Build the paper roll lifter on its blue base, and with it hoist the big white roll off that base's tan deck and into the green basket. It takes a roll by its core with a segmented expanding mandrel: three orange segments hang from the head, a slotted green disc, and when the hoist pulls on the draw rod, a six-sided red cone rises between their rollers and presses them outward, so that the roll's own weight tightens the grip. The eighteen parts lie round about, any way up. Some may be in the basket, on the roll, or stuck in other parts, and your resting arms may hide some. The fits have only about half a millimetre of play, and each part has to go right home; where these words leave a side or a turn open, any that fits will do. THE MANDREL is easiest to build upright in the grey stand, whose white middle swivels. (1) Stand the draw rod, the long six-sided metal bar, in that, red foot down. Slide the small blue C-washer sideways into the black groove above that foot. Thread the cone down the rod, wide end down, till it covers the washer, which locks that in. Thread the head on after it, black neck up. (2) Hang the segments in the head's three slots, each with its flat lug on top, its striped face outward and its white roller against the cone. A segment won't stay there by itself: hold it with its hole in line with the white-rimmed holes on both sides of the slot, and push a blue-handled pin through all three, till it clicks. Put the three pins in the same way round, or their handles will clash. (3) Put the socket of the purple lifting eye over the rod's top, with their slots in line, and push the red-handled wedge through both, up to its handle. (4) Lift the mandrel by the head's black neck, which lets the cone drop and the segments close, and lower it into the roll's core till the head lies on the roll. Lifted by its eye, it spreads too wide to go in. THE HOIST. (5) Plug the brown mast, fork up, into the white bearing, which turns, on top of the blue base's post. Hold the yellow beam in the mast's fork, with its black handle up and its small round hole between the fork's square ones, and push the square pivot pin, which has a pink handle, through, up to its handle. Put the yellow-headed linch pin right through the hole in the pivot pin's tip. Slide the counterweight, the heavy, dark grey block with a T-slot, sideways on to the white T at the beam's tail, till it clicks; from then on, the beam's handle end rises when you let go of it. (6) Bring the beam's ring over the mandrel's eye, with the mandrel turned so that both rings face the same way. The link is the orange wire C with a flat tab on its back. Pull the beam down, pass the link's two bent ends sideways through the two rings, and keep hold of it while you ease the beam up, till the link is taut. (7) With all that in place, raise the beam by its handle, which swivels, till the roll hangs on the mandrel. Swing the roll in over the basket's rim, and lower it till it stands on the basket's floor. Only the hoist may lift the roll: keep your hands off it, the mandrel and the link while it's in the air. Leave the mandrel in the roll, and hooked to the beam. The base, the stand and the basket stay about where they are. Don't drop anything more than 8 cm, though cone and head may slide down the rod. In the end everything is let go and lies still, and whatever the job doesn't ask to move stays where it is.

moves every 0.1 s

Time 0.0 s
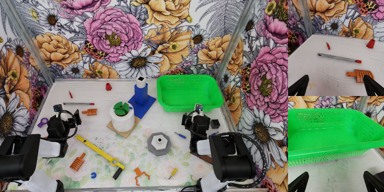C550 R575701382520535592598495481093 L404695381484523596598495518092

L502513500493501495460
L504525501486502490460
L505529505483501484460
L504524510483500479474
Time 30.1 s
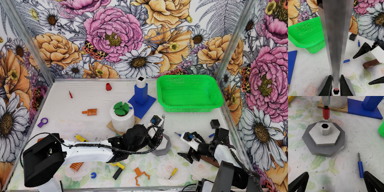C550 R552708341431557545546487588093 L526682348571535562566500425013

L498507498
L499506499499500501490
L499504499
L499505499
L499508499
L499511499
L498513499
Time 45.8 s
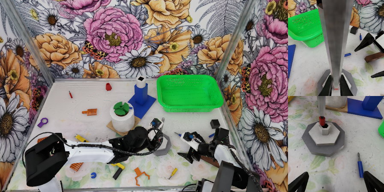C550 R552708341431557545546487588093 L525688347569541560565501424013

L502489503502500496490
L502489503502500496490
L502489502502500496490
L503489502502500496490
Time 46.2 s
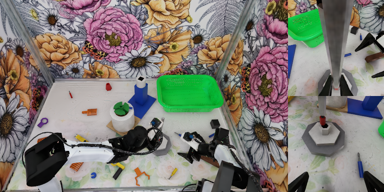C550 R552708341431557545546487588093 L525688347569541560566501424013

L503489501502500496490
L503490501502500496490
L503490501502500496490
L503490500502500496490
L503490500502500496490
L503490500502500496490
L503491500501500497490
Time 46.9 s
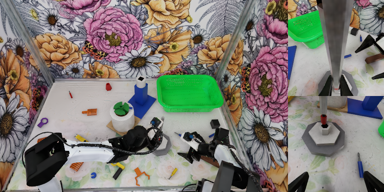C550 R552708341431557545546487588093 L525687347569539561566501425013

L502494499
L502495499
L501496499
L501498500
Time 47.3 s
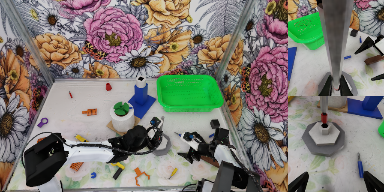C550 R552708341431557545546487588093 L525686348570538561566501425013

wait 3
L501499500
L501499499501500499490
L502500499
L501501499
L501504499
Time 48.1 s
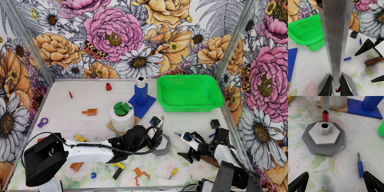C550 R552708341431557545546487588093 L525684348570536562566501425013

L500506498
L500509497
L499512496
L499513496
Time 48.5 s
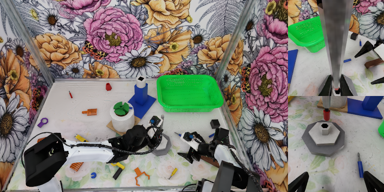C550 R552708341431557545546487588093 L526683348570534562566500425013

L499514495
L498516495498501503490
L498517495498501503490
L498517495498501503490
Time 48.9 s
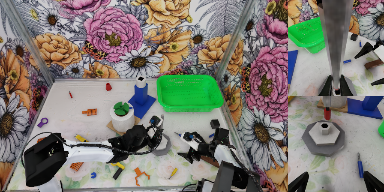C550 R552708341431557545546487588093 L526683348570534563567500425013

L498517495498501503490
L499515495498501503490
L500511496498501503490
L501508498
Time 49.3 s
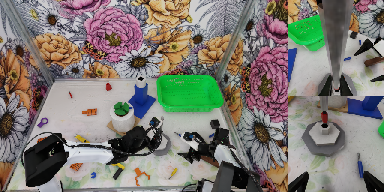C550 R552708341431557545546487588093 L525685347570535562566501425013

L500508499
L500507500
L500507500
L500505500
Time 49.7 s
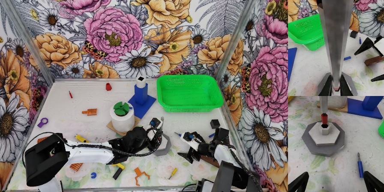C550 R552708341431557545546487588093 L525686347570536562566501425013

L500504500
L500502500
hold
hold
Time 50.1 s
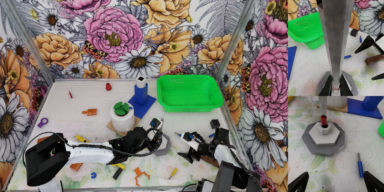C550 R552708341431557545546487588093 L525687347569537562566501425013

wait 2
L501498501
L501498501
L501498501
L501497501
L500497501
L500497501
L500497500
L500497499500500501490
L500494499
L500491499500501500490
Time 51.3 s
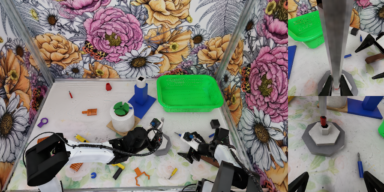C550 R552708341431557545546487588093 L525688347569539561566501425013

L501488499
L501485498501501498490
L500485499502501497490
L499486499502500497490
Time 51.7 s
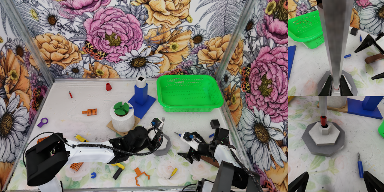C550 R552708341431557545546487588093 L525687347569539561566501425013

L499486499502500497490
L499486499502500497490
L500485499502500497490
L500484499502500496490
L501486499502501496490
L501488499502501496490
L500491499502500497490
L499494499502500497490
L499495499
L499496499
L499497498
L498498498
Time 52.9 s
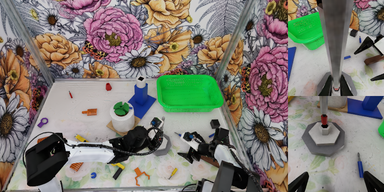C550 R552708341431557545546487588093 L526686347570538561566501425013

L498499498
L498499498
L498499498
L499498498
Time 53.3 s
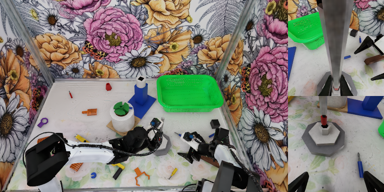C550 R552708341431557545546487588093 L525687347570537561566501425013

L499497499
L500496499
L500496499
L500497499
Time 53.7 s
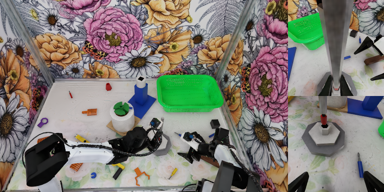C550 R552708341431557545546487588093 L525686347570536561566500425013

hold
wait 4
L500502500
L500503500
L500504500
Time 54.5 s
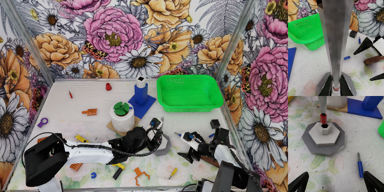C550 R552708341431557545546487588093 L525686347570536561566500424013

L500505500
L500505500499500501490
L501504500
L501504500
L501504501
L501504501
L501504501
L501504501
L501504501
L501504501
L501504501
L501504501
L500503501
L500503501
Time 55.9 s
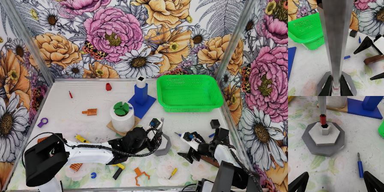C550 R552708341431557545546487588093 L525686347570536561566500424013

L500503501
L500502501
hold
hold
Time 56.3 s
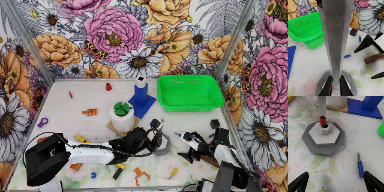C550 R552708341431557545546487588093 L525688347570537561566501424013

L501498501
L501498501
hold
hold
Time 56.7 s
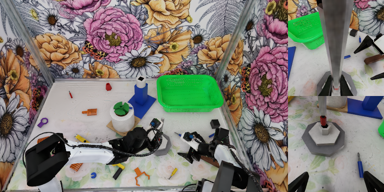C550 R552708341431557545546487588093 L525687347570537561566501424013

hold
hold
hold
L500500500501500499490
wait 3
L500499500
L500500500
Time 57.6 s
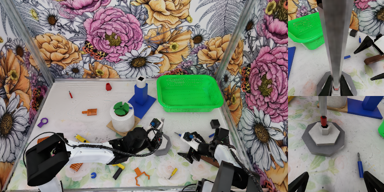C550 R552708341431557545546487588093 L526687347570536561566500424013

L499502500
L499503500
L499504499
L498507499
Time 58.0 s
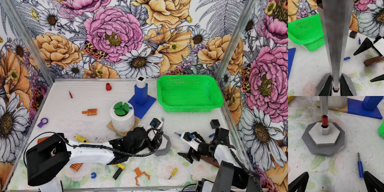C550 R552708341431557545546487588093 L526686347571535561566500424013

L497509500
L497510500
L497511499
L498508499
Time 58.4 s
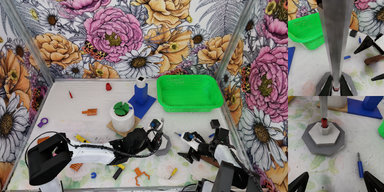C550 R552708341431557545546487588093 L526688347571535561566500424013

L498505499
L498504499
L498504499
L498504499
L498504499
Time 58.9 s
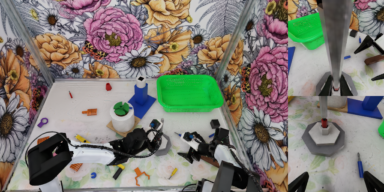C550 R552708341431557545546487588093 L526688347571535561566500425013

L499504499
L499504499
L499504499
L499504500
L499504500
L499504500
L499504499
L499504499
L499504499
L499503499
L499503500
L499503500
L499503500
L500503499
L500503499
L499503499
L499503499
L499503499
L499502499
L499503499499500502490
L499504499
L498505499498500503490
L498505499498500503490
L497505500498500503490
L497505500498500503490
L498504500498500503490
L499504499498500503490
L499504498498501503490
L500504497498501503490
L500504496498501503490
L500505496498501503490
L499505497498501503490
L499505498498501503490
L498506498498501503490
L498506498498500503490
L497506499498500503490
L497506500498500503490
L496506501498499503490
L497506501498499503490
L497505500498500503490
L497505500499500503490
L498505499498500503490
L499505498498500503490
L499505498498500503490
L498505498498500503490
L498505499498500503490
L498505499498500503490
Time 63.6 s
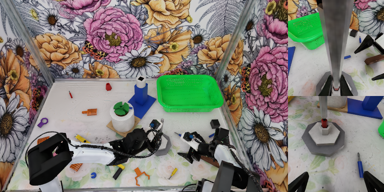C550 R552708341431557545546487588093 L525688347571535562566500425013

L498505499498500503490
L498505499
L498505499
L498505498
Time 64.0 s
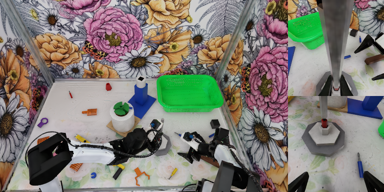C550 R552708341431557545546487588093 L526688347570536561566501425013

L498505498
L497505499
L497505499
L497505498
L497505499
L496505500
L497504500
L498503498
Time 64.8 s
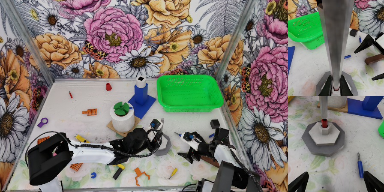C550 R552708341431557545546487588093 L526689347570536561565500424013

L499503497
L500503496499501501490
L499504496
L499504496
L499505496499501501490
L498506496
L497506496499501502490
L496507497
L496507499499500502490
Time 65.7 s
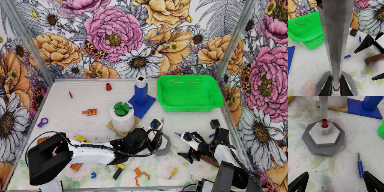C550 R552708341431557545546487588093 L526689347570537561565500424013

L495507500499499502490
L494506501
L494506501
L495505501500498502490
L496504500
L497505499500499502490
L497505497499500502490
L497505498
L497505499
L496505499
L497505499
L497505499
L497505499
L496505499
L497505499
L499497500500500501490
L503490502
L502489501
L501489500
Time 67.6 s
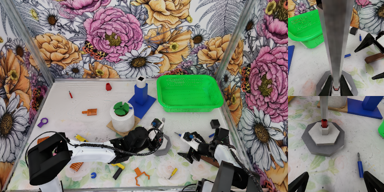C550 R552708341431557545546487588093 L526689347570539560565501424013

L500489500
L499489500
L499488500
L498487500
L498486499
L498484499501500497490
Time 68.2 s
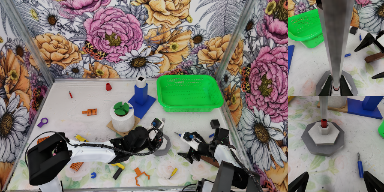C550 R552708341431557545546487588093 L526689347569540560565501424013

L499484500502500497490
L499484500502499497490
L500484500502499496490
L500484501502499496490
L500484501502499496490
L500484501502499496490
L500484501502499496490
L500484501502499496490
L500484501502499496490
L500484501502499496490
L500485501502499496490
L500486501502499496490
L500487501502499496490
L500489501502499496490
L501490501503499496490
L501491501503499496490
L501492501503499496490
L501493501503500495490
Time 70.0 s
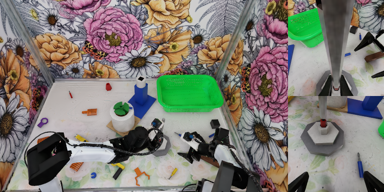C550 R552708341431557545546487588093 L526689347569541560565501424013

L502494501503500495490
L502495502503499495490
L502495502502499496490
L502495502502499496490
L502495502502499496490
L502495502503499496490
L502495502502499496490
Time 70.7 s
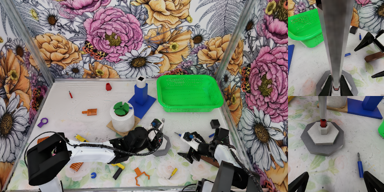C550 R552708341431557545546487588093 L525689347570540560565501424013

L502495502502499496490
L502495502502500496490
L503494501502500496490
L503494501502500497490
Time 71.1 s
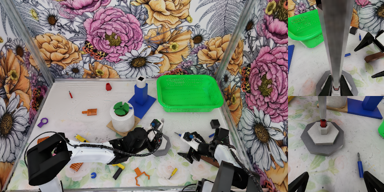C550 R552708341431557545546487588093 L525689347570539560565501424013

L503494502502500497490
L503494501502500497490
L503493501502500497490
L503492501502500497490
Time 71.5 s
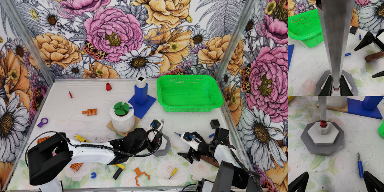C550 R552708341431557545546487588093 L525690347570539560565501424013

L503492501501500497490
L503492501501500497490
L503492501
L503492501
L503492501
L503493501
L503492501
L503493501
L503493501
L503493501
L503493501
L503493501
L502496501
L502498501501500499490
L501501501
L501504501
L501506501500500500490
L500509500
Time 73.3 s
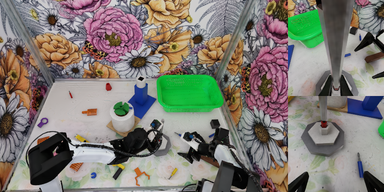C550 R552708341431557545546487588093 L526690347570538560565501424013

L499511500
L498513500
L498513500
L497512500
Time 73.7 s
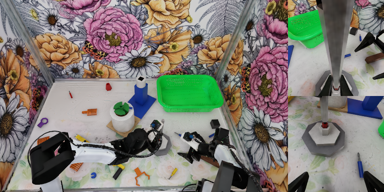C550 R552708341431557545546487588093 L526691347570537561565500424013

L497511500
L496511499499500503490
L496510499
L496511499
L496511499
L496511499499500503490
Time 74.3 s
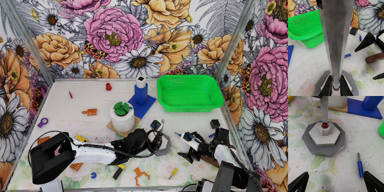C550 R552708341431557545546487588093 L526691347571537561565500424013

L496510500499500503490
L497508500499500503490
L497507499499500503490
L497506499
L496506500
L497506500
L497505499
L498505498
L497505499
L497505499
L497505499
L498505498
L498505499
L498505499
L498505499
L498505499
L498505499
L498505499
L499504499
L499504499
L499504499499500501490
L499504500
L499504500
L499504500
L499504499
L500504499
L499504499
L499504499
L499504500
L500504500
L500504500
L500504500
L499505501
L498505502500499501490
L498504502
L499504502
L500503502
L501503500
L502503499500500500490
L502503498
L502503498500501500490
L502504498
L502505497499501501490
L501506498
L500507499
L499507500499500501490
L498508501
L499506501
L500506500
L501506499
L501506499
L500506499
L500506499
L500506499
L500505499
L500505499
L500505499
L501504500
L501502501500500500490
L502501501
L502499501
L502499501500500500523
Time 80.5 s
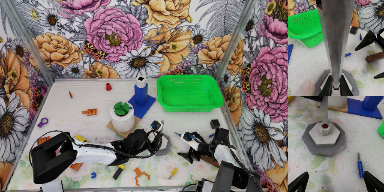C550 R552708341431557545546487588093 L526692347570538560565501424015

L502499501500500500523
L503497501500500499518
L506484504503499494500
L508478506505499492500
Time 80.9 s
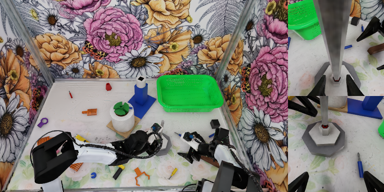C550 R552708341431557545546487588093 L524698346568545558564502423034

L508477506505499491500
L508477506504499491500
L508480504504500492500
L506484503503500494500
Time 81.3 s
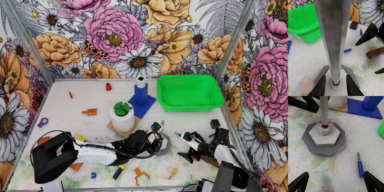C550 R552708341431557545546487588093 L525695346570541559564501424034

L505487503502500496500
L503491502
L502494501
hold
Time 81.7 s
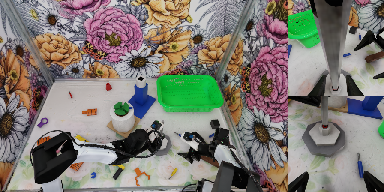C550 R552708341431557545546487588093 L527692347571538560564500424034

hold
hold
R501505496497500499463 L493504493499500502500
R502509492493501498463 L487507485498501503500
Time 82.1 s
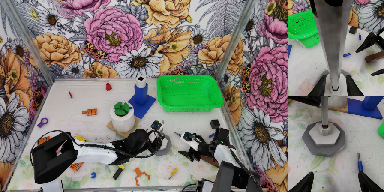C550 R552708341431557544546487588066 L526692347571538560564500424034

R501499500493498497480 L482506483498500504500
R500488510493495496500 L479504482498500504500
R499476522496493496500 L481501484499500504500
R496471527497491495500 L479503486498499504500
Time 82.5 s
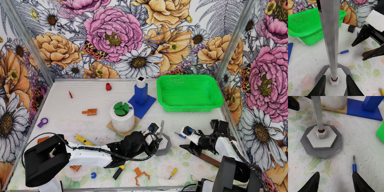C550 R552702346431560539541489590056 L523691343571538559564500423034

R495477521496492496500 L480508489498499505500
R493479519496492496500 L478509493497498506500
R491479519496491496500 L476508498497497507500
R489476522497490495500 L473507501497496507500
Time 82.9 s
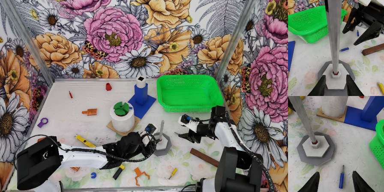C550 R550693355429562533532488594056 L519690341571540559564501423034

R486474524498490495500 L472506501496496506500
R484475522498490494500 L471507501495496507500
R482476520497490494500 L471508500495497507500
R480478519497489494500 L468508500494496508500
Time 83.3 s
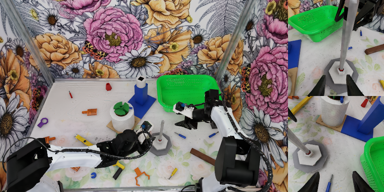C550 R544683365428565526521485597056 L514687343568542560566501425034

R478479517497489494500 L464509501494496508500
R476480515498489494500 L462509501493495509500
R473481513498488494500 L458509501493494509500
R471482512499488494500 L455508501493493509500
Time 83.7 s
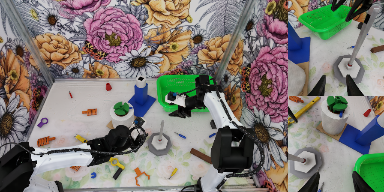C550 R534674372428567517507482598056 L505683345563545563570502429034

R469484511498488493500 L452509501493493509500
R467487507499488493500 L450508500492492508500
R465488505499487493500 L449509499492492508500
R464490503499487493500 L448509497492492508500
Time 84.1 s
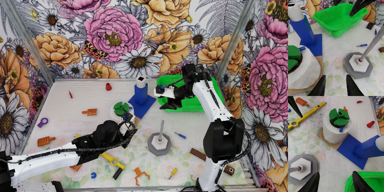C550 R523668376429569510494480598056 L493678347558547567575502434034

R477496501499491494500 L461514495492494508500
R476500497499491494500 L461516493492494508500
R473500495500490494500 L459518492491494508500
R464496498502488494500 L450514493492492507500
